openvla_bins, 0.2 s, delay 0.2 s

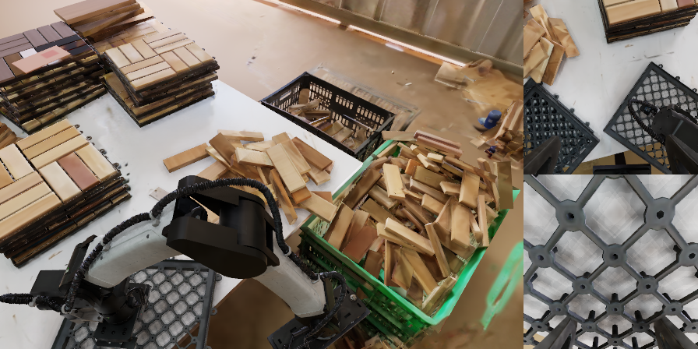R -257 306 679, 1 67 74, 5 -74 67, 69. L -444 145 438, -22 31 93, 84 -42 34, 94. Camera 727, 0 -67 -74

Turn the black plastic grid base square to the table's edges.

122 123 133 128 110 109 178 128 128 128 128 128 128 255
